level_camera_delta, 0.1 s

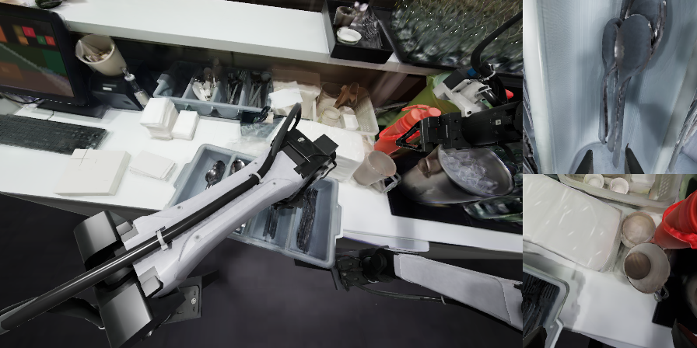R 389 269 242, -5 89 45, 99 -1 12, 92. L 76 439 145, 2 100 6, 98 -1 -18, 22. Camera 569, 6 88 46, 100 -7 0

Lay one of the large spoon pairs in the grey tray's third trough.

R500500500 L459481502501499498501
